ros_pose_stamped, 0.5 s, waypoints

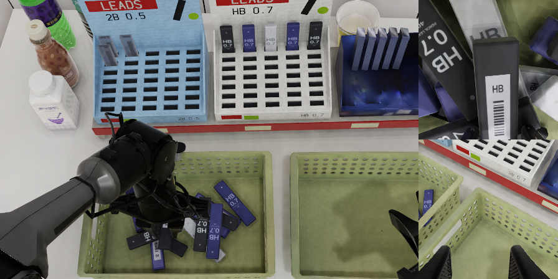R 221 -146 273, 64 50 -58, 61 -79 0, 30. L 251 178 43, -17 3 -98, 4 -100 -3, 22. Camera -3 -3 879, 44 14 -89, 10 -99 -10
right_pose: {position: {x: 0.2208, y: -0.1457, z: 0.2728}, orientation: {x: -0.840, y: -0.289, z: -0.435, w: 0.147}}
right_gripper: {position: 0.0304}
left_pose: {position: {x: 0.2510, y: 0.1777, z: 0.0426}, orientation: {x: -0.996, y: -0.020, z: 0.086, w: 0.015}}
left_gripper: {position: 0.0219}

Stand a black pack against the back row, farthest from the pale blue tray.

right_pose: {position: {x: 0.2100, y: -0.1302, z: 0.2838}, orientation: {x: -0.801, y: -0.391, z: -0.427, w: 0.152}}
right_gripper: {position: 0.0299}
left_pose: {position: {x: 0.2513, y: 0.1779, z: 0.0571}, orientation: {x: -0.998, y: -0.023, z: 0.064, w: 0.004}}
left_gripper: {position: 0.0124}
